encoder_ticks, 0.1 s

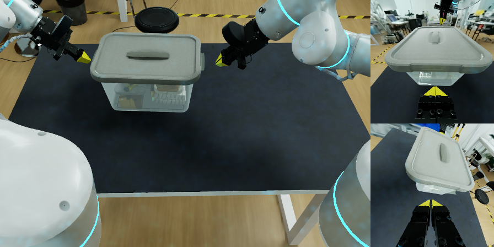R joints -92 62 -19 100 -61 47 15, 814 -84 185, 19 59 -78, 97 2 25, 0. L joints 98 57 32 61 21 14 24, 885 342 145, -4 -71 -71, -100 6 0, 0. Camera 53 44 795, 65 -2 -76, -2 -100 1
997,2755,1829,3189,1355,2586,2219,0,3163,2695,2414,2743,2291,2209,2319,0

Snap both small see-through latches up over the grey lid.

1108,2695,1724,3101,1446,2675,2118,0,3163,2695,2414,2743,2291,2209,2319,0
